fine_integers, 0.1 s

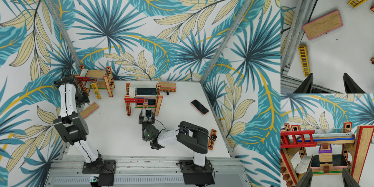R 306 8 189, 100 -2 4, -2 -100 -3, 53. L 339 430 202, 11 0 -99, 46 -89 6, 53. Camera -114 65 896, 62 -2 -78, -1 -100 2
30566,807,18876,-21719,525,-22561,5269,33879,43023,20250,30162,7389,1713,5301

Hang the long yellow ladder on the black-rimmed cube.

30567,807,18876,-21717,528,-22559,5290,30309,47940,14335,30628,6816,-558,5398
